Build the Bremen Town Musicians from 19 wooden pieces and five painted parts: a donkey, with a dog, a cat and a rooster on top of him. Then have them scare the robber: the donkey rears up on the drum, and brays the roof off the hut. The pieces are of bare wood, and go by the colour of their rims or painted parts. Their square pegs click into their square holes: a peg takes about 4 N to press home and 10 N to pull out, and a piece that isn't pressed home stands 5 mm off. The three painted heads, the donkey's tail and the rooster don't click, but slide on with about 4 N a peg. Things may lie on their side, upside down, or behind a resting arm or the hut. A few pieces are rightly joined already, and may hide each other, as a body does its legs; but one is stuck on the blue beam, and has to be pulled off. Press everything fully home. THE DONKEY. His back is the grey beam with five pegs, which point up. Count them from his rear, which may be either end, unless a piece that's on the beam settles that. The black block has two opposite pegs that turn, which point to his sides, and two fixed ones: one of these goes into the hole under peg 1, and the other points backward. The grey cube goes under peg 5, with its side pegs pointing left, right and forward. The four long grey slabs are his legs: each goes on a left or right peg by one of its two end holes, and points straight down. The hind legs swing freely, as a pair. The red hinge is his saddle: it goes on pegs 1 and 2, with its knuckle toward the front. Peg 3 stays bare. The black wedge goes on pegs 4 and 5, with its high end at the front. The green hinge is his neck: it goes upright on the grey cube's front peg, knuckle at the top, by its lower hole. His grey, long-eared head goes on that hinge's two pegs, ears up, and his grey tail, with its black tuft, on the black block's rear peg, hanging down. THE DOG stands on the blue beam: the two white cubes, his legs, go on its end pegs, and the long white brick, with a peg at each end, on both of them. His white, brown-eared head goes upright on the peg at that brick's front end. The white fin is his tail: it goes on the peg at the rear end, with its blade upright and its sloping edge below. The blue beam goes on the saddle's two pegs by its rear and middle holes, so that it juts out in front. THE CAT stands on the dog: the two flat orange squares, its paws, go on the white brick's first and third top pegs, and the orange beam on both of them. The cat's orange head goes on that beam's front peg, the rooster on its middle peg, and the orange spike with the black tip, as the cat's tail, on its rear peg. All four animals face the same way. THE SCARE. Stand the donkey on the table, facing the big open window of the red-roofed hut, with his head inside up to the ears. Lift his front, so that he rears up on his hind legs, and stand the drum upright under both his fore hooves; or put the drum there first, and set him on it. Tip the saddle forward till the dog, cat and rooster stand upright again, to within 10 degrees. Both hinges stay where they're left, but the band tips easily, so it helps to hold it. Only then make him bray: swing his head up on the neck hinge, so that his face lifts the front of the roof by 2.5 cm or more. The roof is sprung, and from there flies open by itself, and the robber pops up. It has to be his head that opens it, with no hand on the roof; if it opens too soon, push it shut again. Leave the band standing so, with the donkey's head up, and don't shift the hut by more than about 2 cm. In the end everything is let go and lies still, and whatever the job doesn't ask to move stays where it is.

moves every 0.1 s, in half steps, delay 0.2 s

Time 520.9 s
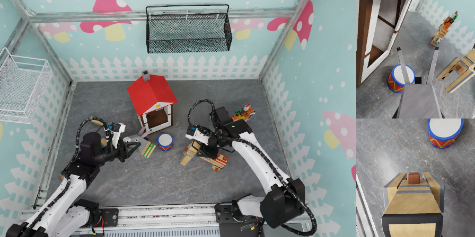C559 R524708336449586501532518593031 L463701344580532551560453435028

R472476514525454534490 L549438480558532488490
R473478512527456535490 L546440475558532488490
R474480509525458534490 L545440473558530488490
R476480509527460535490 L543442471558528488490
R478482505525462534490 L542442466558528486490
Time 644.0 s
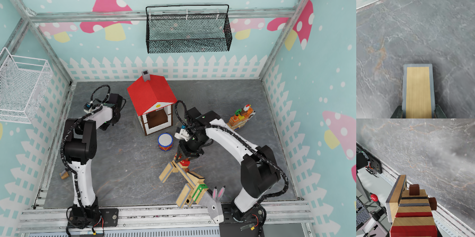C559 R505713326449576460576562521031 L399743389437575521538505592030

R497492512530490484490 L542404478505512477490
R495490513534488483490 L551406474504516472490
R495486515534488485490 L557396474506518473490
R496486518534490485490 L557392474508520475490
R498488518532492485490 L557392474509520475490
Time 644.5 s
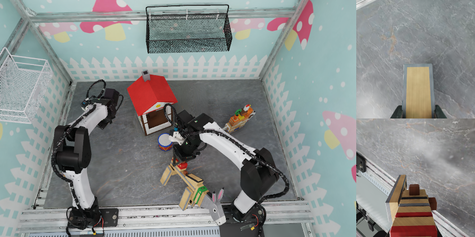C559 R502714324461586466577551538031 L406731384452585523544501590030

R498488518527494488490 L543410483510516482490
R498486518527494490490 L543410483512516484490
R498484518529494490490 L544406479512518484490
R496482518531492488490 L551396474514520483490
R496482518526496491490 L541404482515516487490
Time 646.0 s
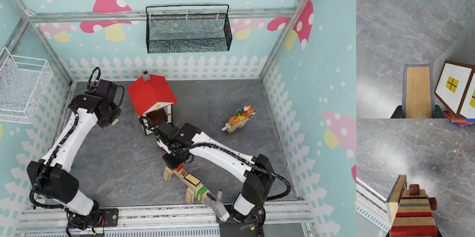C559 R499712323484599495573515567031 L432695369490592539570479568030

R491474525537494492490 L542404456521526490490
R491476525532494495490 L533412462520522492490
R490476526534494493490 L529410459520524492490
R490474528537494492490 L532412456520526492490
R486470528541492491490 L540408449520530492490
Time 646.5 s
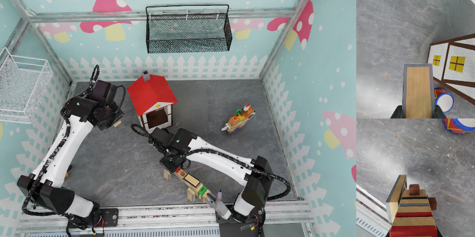C559 R498710322491599506569502573031 L439683361502590545578471555030

R488474528534496493490 L529420459520524492490
R487476530537496492490 L528420457520526494490
R485476530541494489490 L532422450517528496490
R481476529543492489490 L538422449519532496490
R476476525548488486490 L545422442519538496490
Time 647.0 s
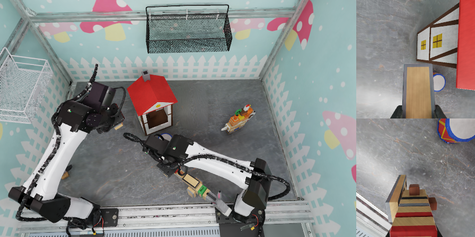C559 R496707322494598520563488577031 L446674353511588547586468540030

R471476529553488483490 L546428438517542498490
R477480532546492486490 L532440456515530499490
R473478529549490484490 L537458461512532503490
R473476529555488483490 L545474465507534508490
R466476523559484482490 L561496472501540515490
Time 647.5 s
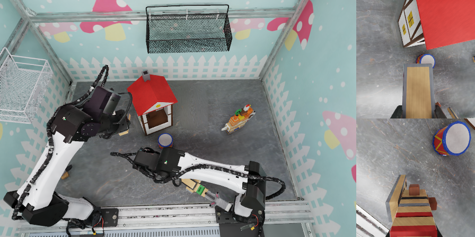C559 R492706319498593536553471580031 L455666344522586546592467518030

R463478519559484482490 L571514485498538518490
R472478527550490486490 L550516497499526516490
R473476529547492490490 L543526501497520516490
R473474529547492492490 L540526505499518516490
R472476525547490492490 L540528505499518516490
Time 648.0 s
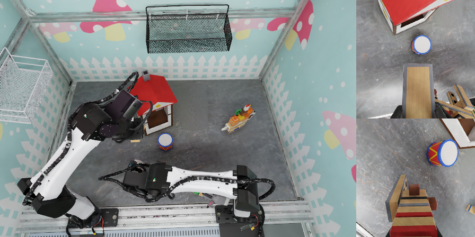C559 R487706316501585553539451578031 L468671339522591534597477497030

R471480520543490491490 L541542507496516520490
R473482521543492491490 L537548510495514521490
R473482523541492491490 L535550510495512521490
R475480521541492493490 L533554509495510521490
R475480521539492492490 L527556508495508521490
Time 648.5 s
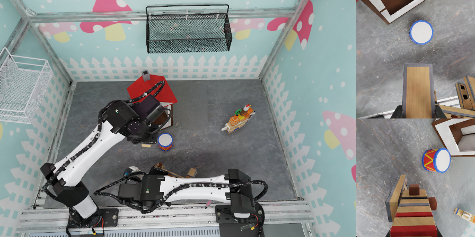C559 R484707314502577563531439573031 L477683339512597521599491487030

R477480522539492492490 L523552509496508520490
R480478524536494494490 L514536509499506516490
R482478525534494495490 L507532506501504515490
R484476525531494497490 L502524502502502511490
R484476525531494497490 L500522502502502511490
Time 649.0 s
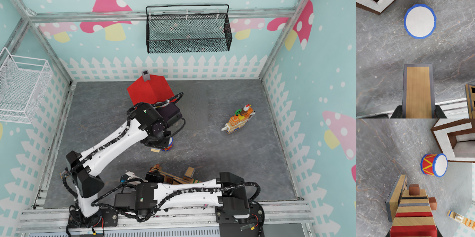C559 R482709313502572569525433570031 L483697339500599511598502481031

R484480525529494496490 L500524502502502511490
R486482526530496494490 L501524504502500509490
R486482526530496494490 L499522504504500509490
R489482524528496494490 L499512506505500507490
R489478524528496496490 L497508503507500506490
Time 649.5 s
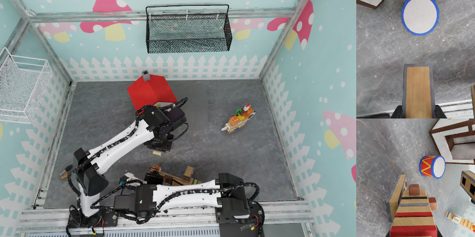C559 R481709312502571571524431568031 L483702337494600508597507479031

R490476526527496498490 L494508501507500504490
R490474526527496498490 L493510496508498502490
R490476526527496498490 L492502498508498500490
R490476526527496498490 L495488503511498498490
R490476526527496498490 L498476508511498494490
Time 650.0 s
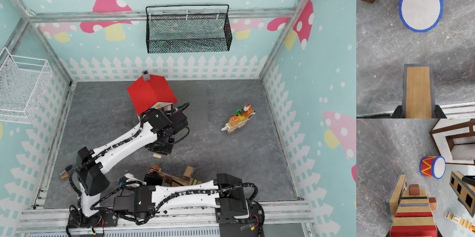C559 R480709312502570571523430568031 L483708336491599505597510477031

R490476526525496497490 L496474507511498496490
R492476525526496495490 L495474505511498496490
R492476525526496495490 L495474505511498496490
R492476525526496495490 L495474505511498496490
R492476525526496495490 L495474505511498496490
R492476525526496495490 L495474505511498496490
R492476525525498497490 L495474505511498496490
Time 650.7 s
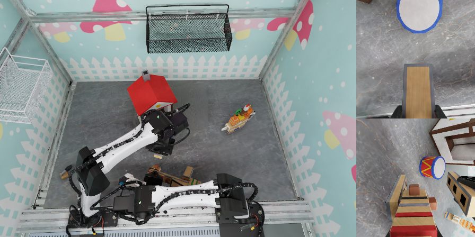C559 R480709312502570571523430568031 L484709336491599506597510477031

R493478521521498496490 L495476505511498496490
R496478518519498498490 L495482503507498497490
R497480516516498500490 L496492501
R499480514515498499490
R499482514515498499490
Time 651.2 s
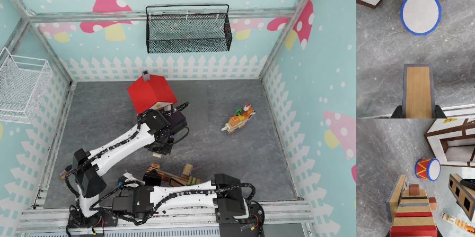C559 R479709314502566575522427564031 L483705337493599510597509478031

R499482514515498499490
R499482514515498499490
R499482514515498499490
R499482514513498499490
R499484512513498499490
R500488508508498500490
R500490508506500499490
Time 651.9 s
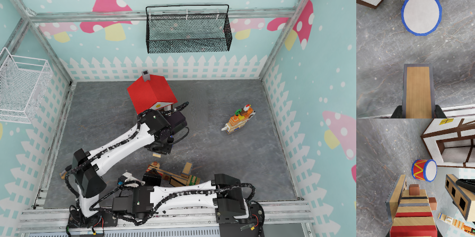C559 R479707315502564577522425562031 L483705337493599510597509478031

R499492506
R499492506
R499492506
R501492506
R501492506
R501494506
R501494504
R499496504
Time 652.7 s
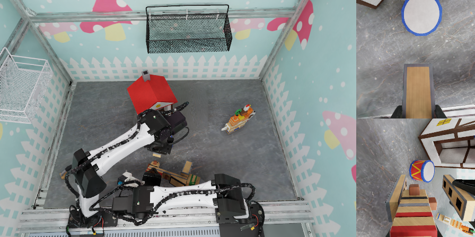C559 R479707315502563578521424561031 L483705337493599510597509478031

R501496504
R499496504 L499514496497498503490
R499496504 L498526489494498507490
R499496504 L500534484490498508490
R499496504 L503534478489500506490
R499496504 L506528483491502504490
R501496504 L506528483491502504490
R502496502 L507526485491502504490
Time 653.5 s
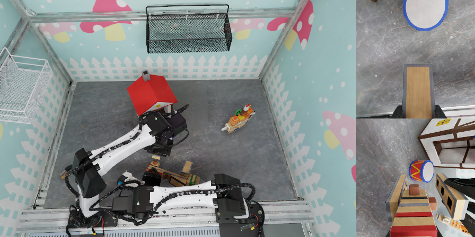C559 R479707315502562578521423561031 L482708335489599507597512479031

L507524485491502502490
L507524485491502502490
L507526485491502504490
L506516489495502503490
L506508493498504502490
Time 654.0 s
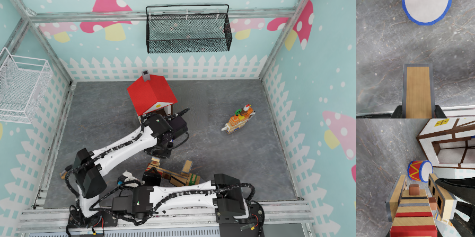C559 R479706315502562579521423560031 L481710334487599506597514478031

L503506495
L503506497
L503506497
L503506497
L503506497
L503506497
L503506497
L503506497
L502506498
L502506498
L500506498
L500506498
L500504498
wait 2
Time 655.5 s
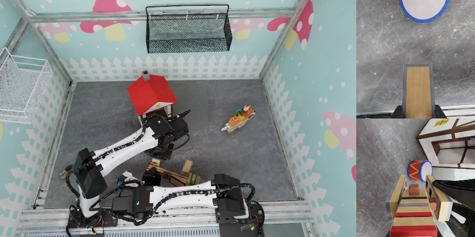C559 R479706315502562579521423560031 L482711333487599506596514477031

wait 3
R501496504502500500490 L499504496
R505492507504500499490 L495504493
R504488509 L492504488495500503490
R506484511506500501490 L489504485495500505490
R509482514508500500490 L484500480492500507490
R511484515507502497490 L478498479492500508490
R513484515507502495490 L471496473490500510490
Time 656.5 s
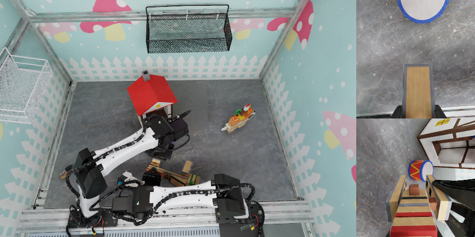C559 R479706315502562578521423561031 L482712333487599506596514476031

R515486514507502495490 L462494467487500513490
R517486514508500493490 L459494464486500515490
R521486517508502492490 L455492463486502515490
R523484517508502492490 L455490463486502515490
R525484518508502490490 L457490464486500515490
R526482520511502488490 L457488464486500515490
R528482521511502488490 L455488463486500515490
R526480522510504492490 L460492467489500512490
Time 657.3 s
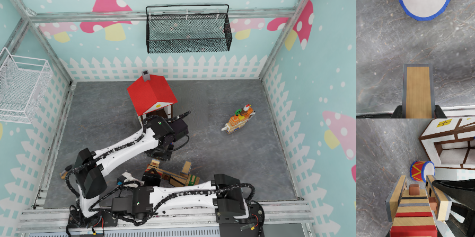C559 R479707315501563578521424561031 L481712332486599505596515476031

R523476524509506496490 L466494470492498508490
R521472525508506500490 L470496471494498507490
R519466527510506502490 L471496471495496505490
R521450537518508504490 L471504463490496506490
R521448537520508504490 L473502463490496508490
R521448537520508502490 L473502465490498510490
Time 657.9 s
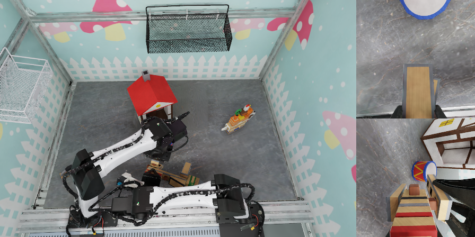C559 R479707314501565576522425563031 L480713332487599506596514476031

R520448539520506502490 L473502465489498512490
R520448539520506500490 L473502465487498512490
R520448539520506500490 L473502465487498512490
R520448539520506500490 L473502465488498510490
R520448539520506500490 L473502465488498510490
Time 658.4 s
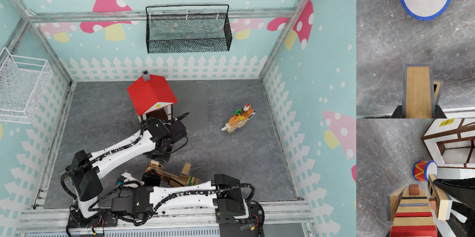C559 R478707314501565576523426563031 L480713332488599507596514477031

R520448539520506500490 L473502465487498512490
R520448539520506500490 L472502467487498512490
R521450537520506500490 L473502465485498511490
R522452538520506500490 L471502465485498511490
R522452538520506500490 L477502473488498510490
R522452538521506498490 L492502488495500503490
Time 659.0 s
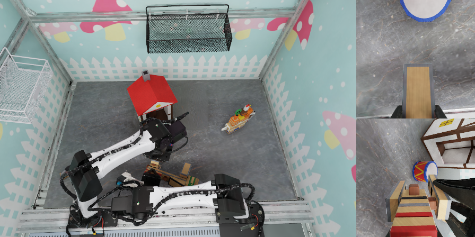C559 R478707314501565576524426563031 L481712332488599508596514477031

R522452538521504498490 L498500498498500502490
R521452535520504500490 L495500495
R519452533520504500490 L490500490495500505490
R515452532520502500490 L487502487493500505490
R516452530520502500490 L487502485492500507490
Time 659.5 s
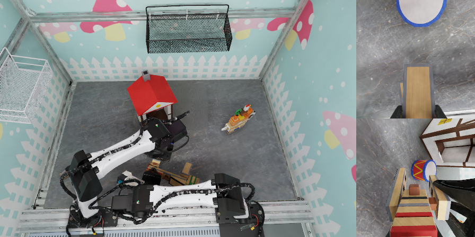C559 R479707315502565576524426563031 L482712333491599510597512477031

R516452530520502502490 L487502485492500507490
R514452530520502502490 L485502484492500507490
R514452530520502502490 L485502484492500507490
R514452530520502502490 L485502484492500507490
R514452530520502502490 L485502484492500507490
R511466523514502501490 L485502484492500507490
R503488507506500501490 L485502484492500507490
R498502498500500500490 L483502482492498508490
L482502482490498508490
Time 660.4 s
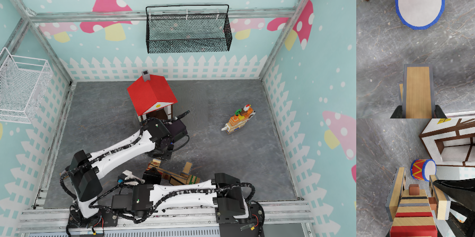C559 R479707316503565576524426562031 L483712334491599511597511477031

L482502482490498508490
L484502480490500508490
L482502482490500508490
L482502482490498508490
L482502482490498508490
L482502482490498508490
L482502482492498508490
L482502482492498508490
L493494496495500505490
L501488506498500502490
L505486513498500500490
R497504497 L506482518
R495508495 L504478519
R493512492495498503490 L497480512499492506490
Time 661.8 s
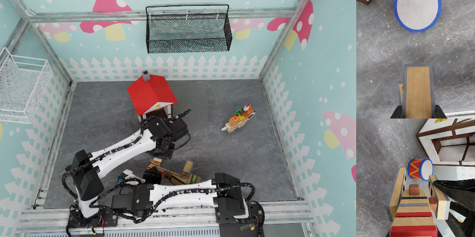C559 R480706316503563578523424561031 L484711335492599512596511476031

R494516489491498502490 L489484506500486510490
R495520487489498502490 L480488498501478515490
R495522487487500501490 L476490497504472519490
R495522485487500501490 L474490496504470521490
R495522485487498501490 L473492494504472521490
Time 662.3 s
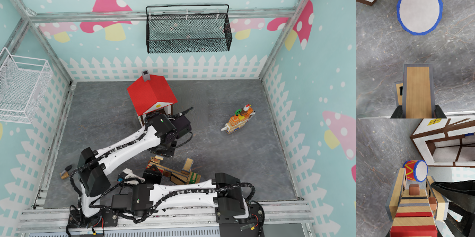C559 R480704317503560580523422558031 L484710336487599510597515480031

R495522485487498501490 L477492493502480517490
R495524485487498501490 L479492491501486513490
R495524485487500501490 L483492492500490510490
R495524485487500501490 L483492492498492508490
R495522485487498501490 L486492491498494508490
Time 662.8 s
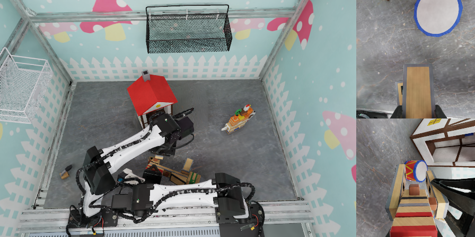C559 R480704317503560580523422558031 L483710337479597511597522491031

R495522485487498501490 L486492491496496507490
R495524485487498501490 L486492491496496507490
R495522485487498501490 L486492491497496505490
R495522485487498501490 L486492491497496505490
R495524485487498501490 L486492491497496505490
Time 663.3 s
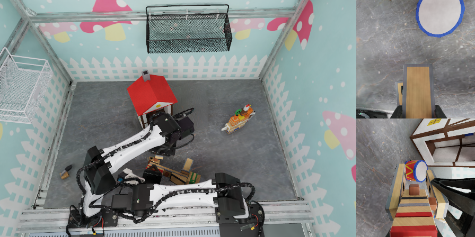C559 R480704317503560580523422558031 L483710337478597511597523493031

R495522485487498501490 L486492491497496505490
R495524485487498501490 L486492491497496505490
R495524485487500501490 L486492491497496505490
R495522485487498501490 L486492491497496505490
R495522485487498501490 L486492491497498505490
R495524485487498501490 L486494491497498505490
R495524485487500501490 L488494491497500505490
R495524485487498501490 L488496491497500505490
R495524485487498501490 L488496491497500505490
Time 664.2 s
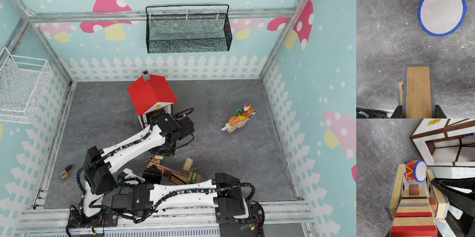C559 R480704317503560580523422558031 L482709336478597511597523494031

R495524485487498501490 L488494491497500505490
R495524485487498501490 L488494491497500505490
R495524485487498501490 L488496491497500505490
R495524485487498501490 L488496491497500505490
R495524485487498501490 L487496493497500505490
R495524485487498501490 L488496491497500505490
R495520487494500501490 L496492499499500504490
R496516489500500498490 L504490509500500500490
R499526485501500496490 L504490511500498498490
R498536481500498492490 L496494507500496498490
R498544479500494484490 L487502501501492496490
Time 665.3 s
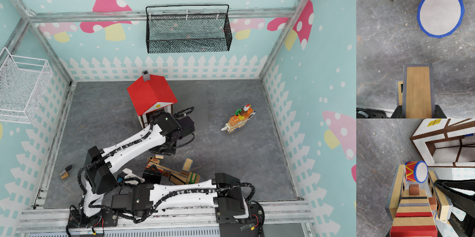C559 R479704317503560580525422558031 L483708337478597511597522495031

R498548483499492477490 L484506497502488490490
R501554488499490469490 L480512496505484485490
R502554490498488465490 L489504504511482476490
R504548491499488467490 L505492513517484471490
R506544493499490469490 L513494517517486471490
